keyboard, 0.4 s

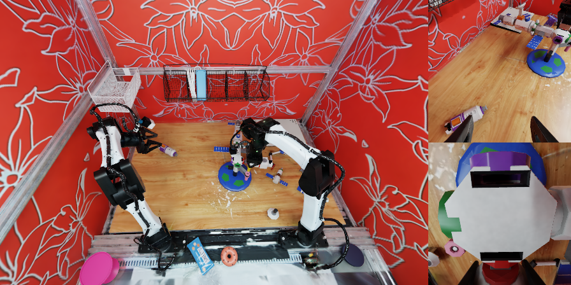R 183 713 468, -6 100 -1, 11 2 99, 46. L -257 600 513, 74 50 44, 50 2 -87, 61. Camera 863, 0 77 64, 100 -1 0

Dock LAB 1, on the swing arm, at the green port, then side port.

R> a5 w1 x46
